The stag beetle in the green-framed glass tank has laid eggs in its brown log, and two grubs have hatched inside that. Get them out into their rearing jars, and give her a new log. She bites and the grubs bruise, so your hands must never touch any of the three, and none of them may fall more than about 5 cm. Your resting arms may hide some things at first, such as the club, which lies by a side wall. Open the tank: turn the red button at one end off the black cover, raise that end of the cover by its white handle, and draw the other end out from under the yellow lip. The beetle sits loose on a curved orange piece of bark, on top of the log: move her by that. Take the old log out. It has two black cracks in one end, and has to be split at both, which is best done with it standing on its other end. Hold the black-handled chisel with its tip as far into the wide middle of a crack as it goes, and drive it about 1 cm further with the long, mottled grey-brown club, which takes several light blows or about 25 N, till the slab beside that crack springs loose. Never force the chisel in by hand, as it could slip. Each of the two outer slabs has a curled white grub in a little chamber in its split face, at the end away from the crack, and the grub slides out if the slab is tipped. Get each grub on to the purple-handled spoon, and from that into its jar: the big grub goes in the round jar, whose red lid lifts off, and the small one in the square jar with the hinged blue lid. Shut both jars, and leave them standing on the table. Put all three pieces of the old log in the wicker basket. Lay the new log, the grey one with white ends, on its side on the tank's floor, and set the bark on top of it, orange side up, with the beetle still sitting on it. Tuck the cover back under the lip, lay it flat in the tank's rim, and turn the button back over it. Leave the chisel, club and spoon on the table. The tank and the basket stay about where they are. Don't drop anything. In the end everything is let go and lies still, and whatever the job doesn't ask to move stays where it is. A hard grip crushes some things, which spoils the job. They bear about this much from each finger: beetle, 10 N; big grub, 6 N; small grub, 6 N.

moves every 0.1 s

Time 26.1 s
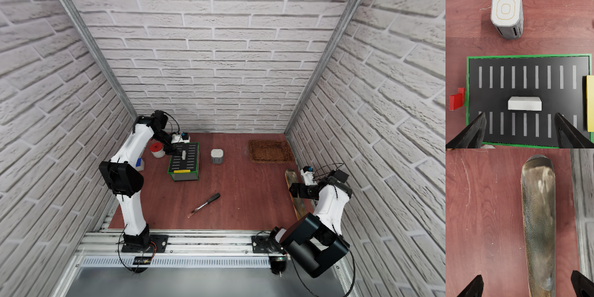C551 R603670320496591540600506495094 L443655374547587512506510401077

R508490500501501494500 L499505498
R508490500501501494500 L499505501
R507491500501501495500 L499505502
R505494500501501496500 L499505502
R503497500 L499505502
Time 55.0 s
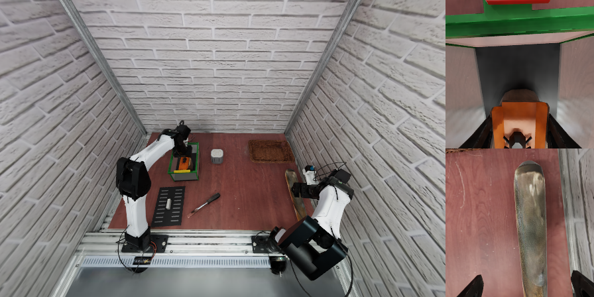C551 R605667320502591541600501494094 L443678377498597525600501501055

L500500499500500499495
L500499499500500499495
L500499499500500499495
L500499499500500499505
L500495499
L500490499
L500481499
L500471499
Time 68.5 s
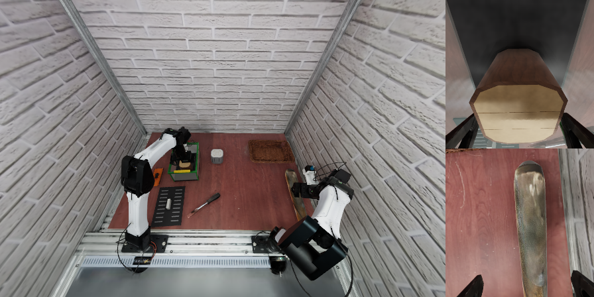C551 R605667320502591541600501494094 L444682363502600495600498506093

L499505502498500501500
L499504501
L499507500497500501500
L498509498496500501500
L498510499496500502500
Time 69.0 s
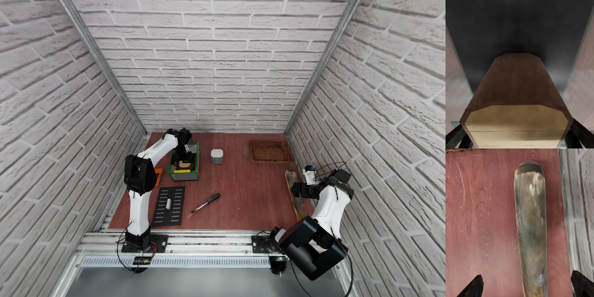C551 R605667320502591541600501494094 L445685363501600492600499506093

L498508498496500501500
L498503498
L498500498
L498498498
L498499498
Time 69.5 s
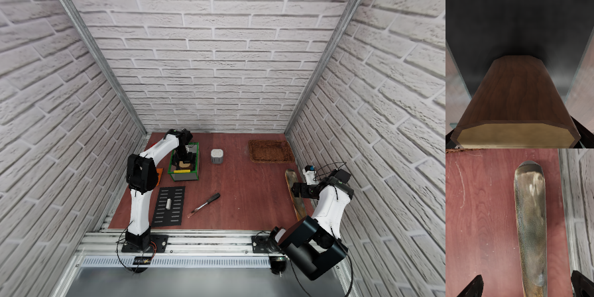C551 R605667320502591541600501494094 L445686364501600490600500506093

L498499498
L498499498
L498499498
L498500498
L498500498
L498500498
L498500498
L498500498
L498500499
L499500498499500500494
L499500498499500500494
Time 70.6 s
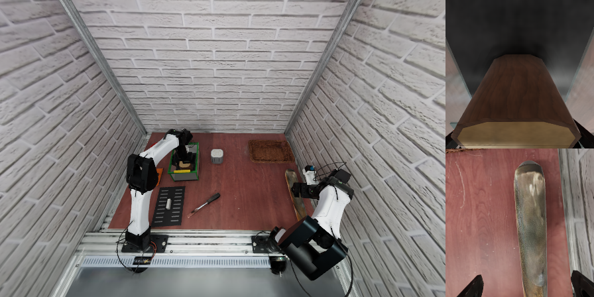C551 R605667320502591541600501494095 L444686363501599490600500506090

L499500498499500500488
L498500499499500500488
L498500499499500500488
L499500499500500500488
L499500499500500500488
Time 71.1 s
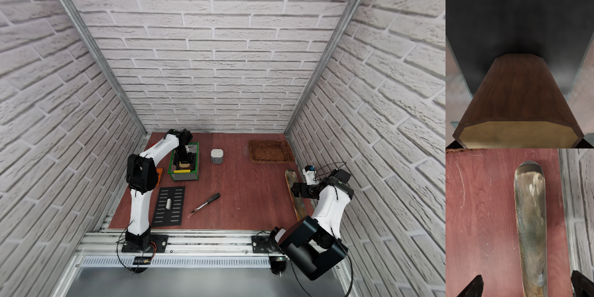C551 R605667320502591541600501494095 L444686363500599490600500506072

L500500499500500500488
L499500499500500500494
L500500499500500500494
L499500500500499500494
L499500500500500500504
L499481500503500499500
L499461500505500498500
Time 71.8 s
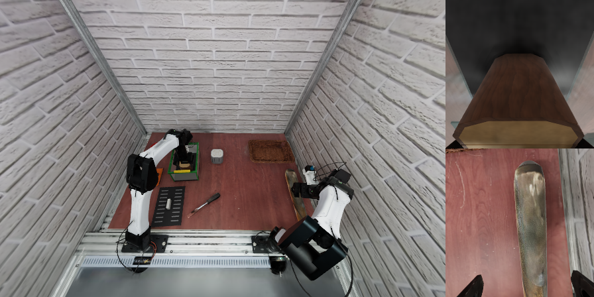C551 R605667320502591541600501494095 L444686363500599490600500506072

L499441500511500496500
L500423501516500494500
L500411500522500492500
L500425500520500493500
L500424500522500492500
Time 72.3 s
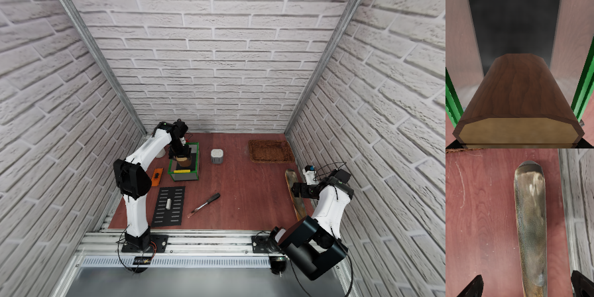C551 R605667320502591541600501494095 L444666364505600505600494506072

L508428492522504492500
L517426485523509492500
L527427476525515491500
L533434470525518491500
L534450470524519490500
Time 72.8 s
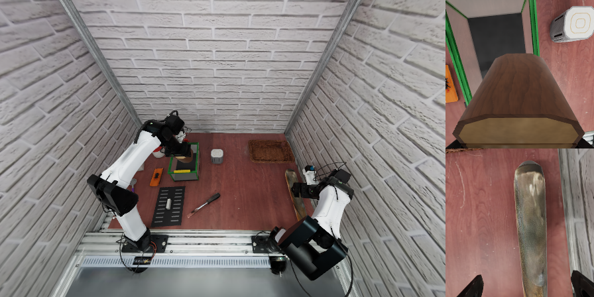C551 R605667320502591541600501494095 L451645354514596524599488491072

L535462475524518489500
L527472488520514490500
L530473490522514489500
L534472490524515487500
L528474493522512488500
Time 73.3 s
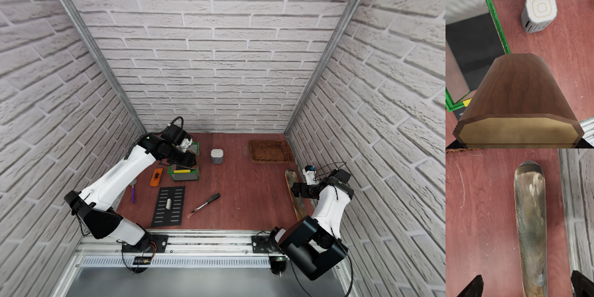C551 R605667320502591541600501494095 L461644342525592531594485470072

L532470490524514486500
L535468490526514483500
L529471494523512485500
L533468490524513484500
L537465491526514482500
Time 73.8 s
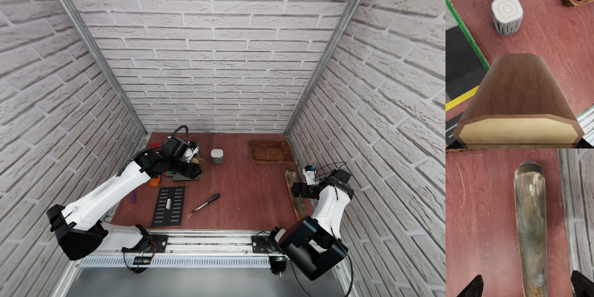C551 R605667320502591541600501494095 L469644334537585538587483454072

L532468494524512484500
L535466490524513483500
L537463490526514481500
L531464494524511482500
L534462489525513481500
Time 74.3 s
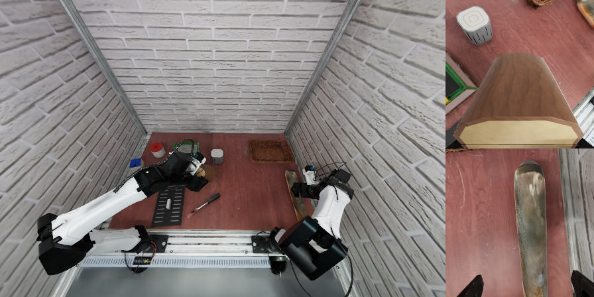C551 R605667320502591541600501494095 L479646324551576540576483437072

L537458489526513479500
L531459493524510481500
L535459489524512479500
L536460488525513478500
L530461492523510479500
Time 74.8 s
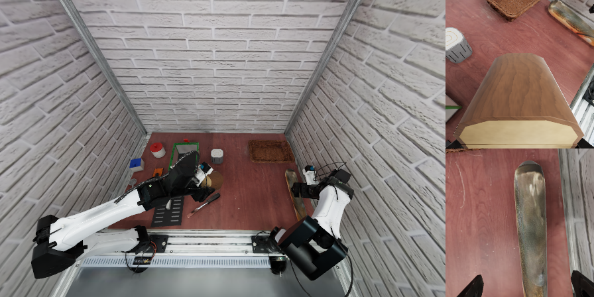C551 R605667320502591541600501494095 L488648316563566540562488423072

L532465489523511478500
L534468489523511476500
L532469489523510476500
L531476490521510476500
L529477495520508475500
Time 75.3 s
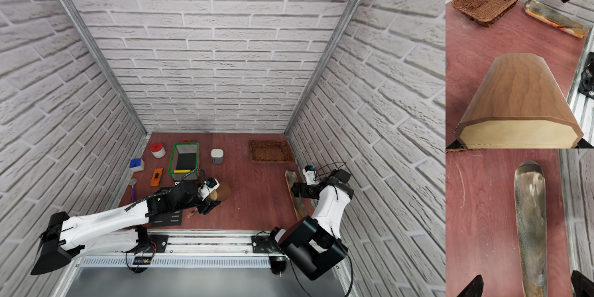C551 R605667320502591541600501494095 L496658308573558537549493413072

L528483496519507474500
L524475499516505476500
L524477500515504477500
L525477500515504475500
L525485498515505475500
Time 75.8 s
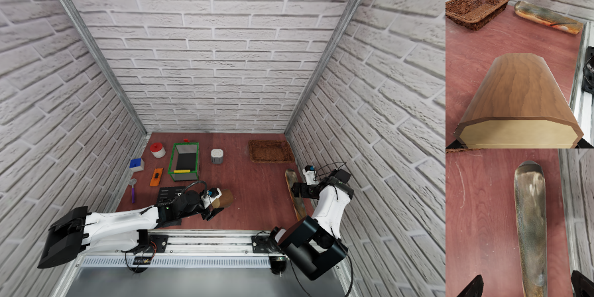C551 R605667320502591541600501494095 L500670304579551536543496410072

L521480499513504478500
L521478499513504477500
L524474499514504474500
L526482496514505473500
L520477497512504476500
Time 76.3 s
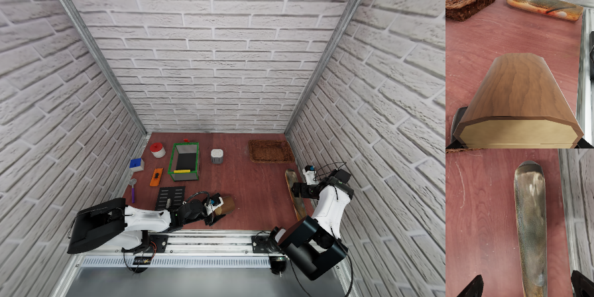C551 R605667320502591541600501494095 L503686301581548533539498408072

L519473499512504476500
L520465502513503474500
L520469502512503475500
L515474501511502478500
L511477500509502482500
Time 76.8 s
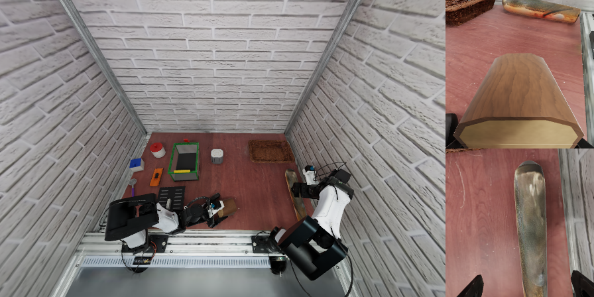C551 R605667320502591541600501494095 L507691302586538535537500407072

L507480499507502485500
L505483499506502487500
L503485498505502489500
L503487498504502491500
L501490498504502492500
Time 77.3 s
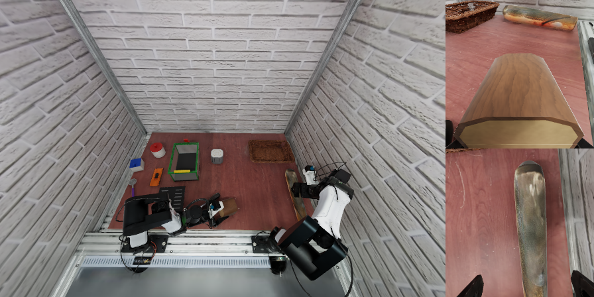C551 R605667320502591541600501494095 L508692302588532535537500407072

L501493497503502493500
L501495497503502494500
L500494497502502495500
L499494497502502496500
L499494496502502497500
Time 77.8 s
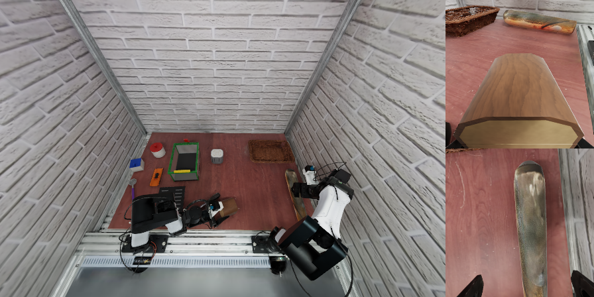C551 R605667320502591541600501494095 L508692302589528536537500407072

L499494496502502497500
L499493496502502497500
L499494496501502497500
L499493496501502497500
L499494496502502497500
L499494496502502497500
L499493496501502497500
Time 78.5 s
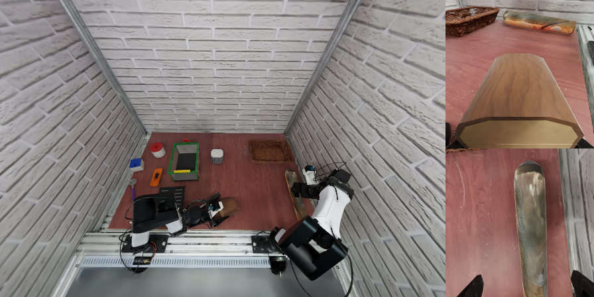C551 R605667320502591541600501494095 L509692302589527536537500407072

L499493496501502498500
L499493496501502498500
L499493496501502498500
L499497498501501499523
L500500500500500500523
L500499500500500499515
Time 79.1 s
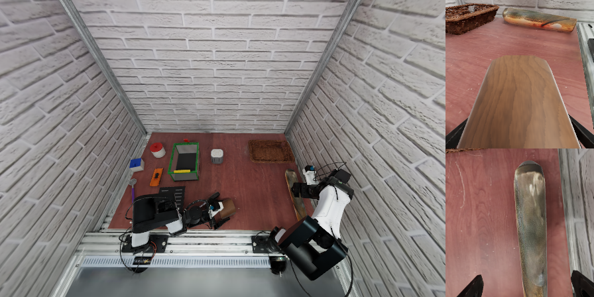C551 R605667320502591541600501494095 L508693302589529536537500407093

L501496500
L501494500
L501493501501500497500
L502491501499500505500
L502489501496500512500
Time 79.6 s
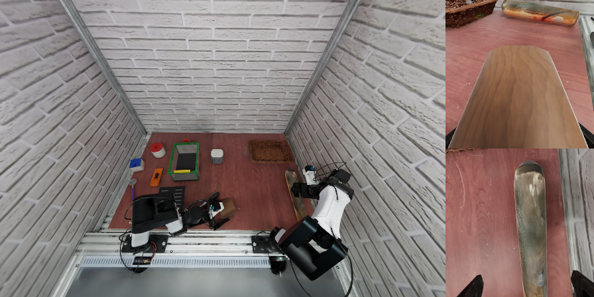C551 R605667320502591541600501494095 L508695302587535535537500407093

L503484501493500517500
L502484501492500520500
L497499499490500526500
L491511497488500531500
L488513496488500532500
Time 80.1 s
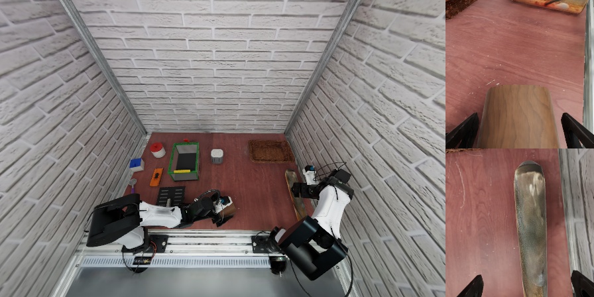C551 R605667320502591541600501494095 L511687303577557530536500407093

L487508496489500531500
L487504496489500529500
L487502496490500528500
L488505496490500528500
L487511496489499530500
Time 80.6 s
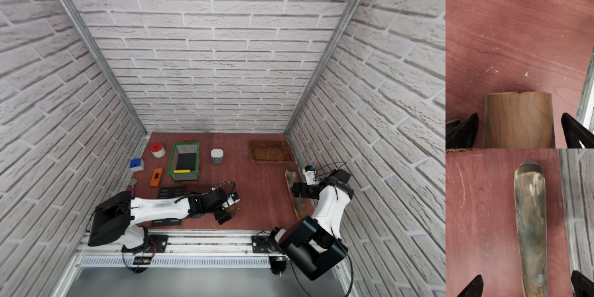C551 R605667320502591541600501494095 L511686303554581521536500407093

L486514495489499531500
L485511495489499530500
L485508494489500529500
L485506494490500529500
L485506494489500529500
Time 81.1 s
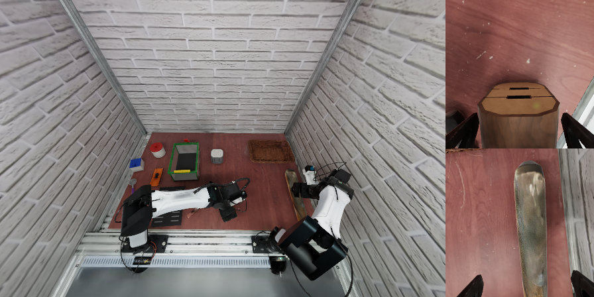C551 R605667320502591541600501494095 L511688303524597508536499407093

L484506494489500529500
L482505494489499529500
L481504493490499528500
L481502492491499525500
L480501492492500522500
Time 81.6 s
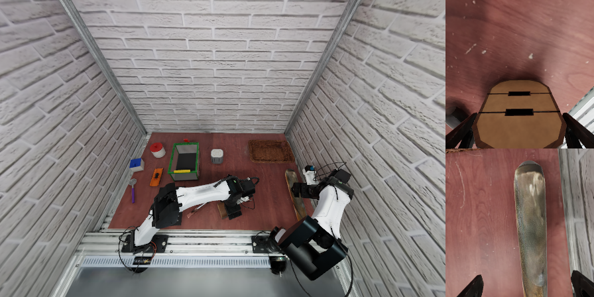C551 R605667320502591541600501494095 L511689304496600497536499407093

L481500493494500516500
L484500494496500511500
L487499495498500507500
L492499497499500504500
L496500498
